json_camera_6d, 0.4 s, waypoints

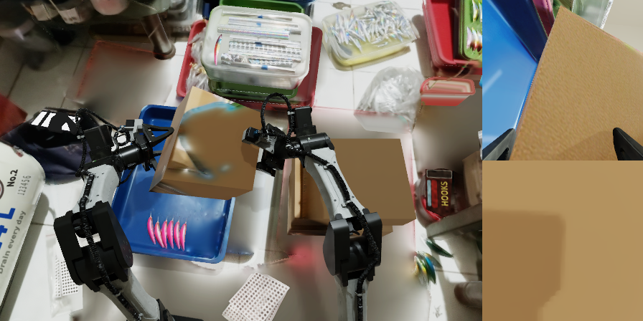R 44 -25 946, -69 7 72, 22 -93 30, 90. L -199 -51 903, 84 -35 42, 15 -58 -80, 94. Camera 950, 0 -40 -92
{"right": {"position": [0.044, -0.025, 0.946], "rotation": [-0.688, -0.369, -0.625, 0.223, -0.927, 0.301], "gripper": 0.090}, "left": {"position": [-0.199, -0.051, 0.903], "rotation": [-0.526, -0.729, 0.437, 0.148, -0.585, -0.797], "gripper": 0.094}}

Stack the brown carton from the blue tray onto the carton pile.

{"right": {"position": [0.042, -0.027, 0.937], "rotation": [-0.691, -0.352, -0.632, 0.224, -0.935, 0.276], "gripper": 0.090}, "left": {"position": [-0.195, -0.055, 0.897], "rotation": [-0.527, -0.728, 0.439, 0.157, -0.591, -0.791], "gripper": 0.094}}
